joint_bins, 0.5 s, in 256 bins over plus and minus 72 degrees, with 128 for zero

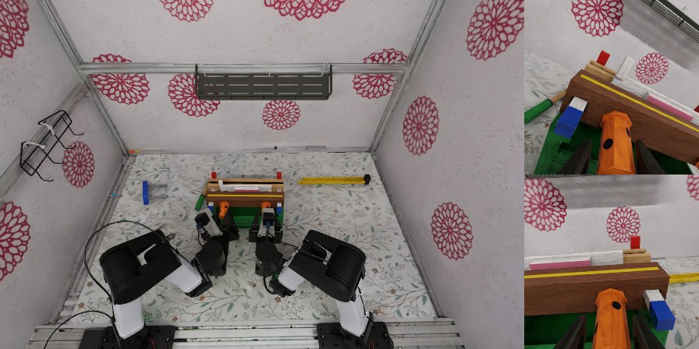R joints 56 112 33 79 58 4, 332 -62 141, 100 -3 1, -3 -100 -7, 44. L joints -53 110 28 79 -52 -29, 337 76 136, 100 -3 -1, -2 -90 44, 42. Camera -117 -51 881, 64 0 -77, -1 -100 -1

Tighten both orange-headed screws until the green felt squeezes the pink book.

128 128 128 128 128 99 123 128 127 128 127 128 41 121
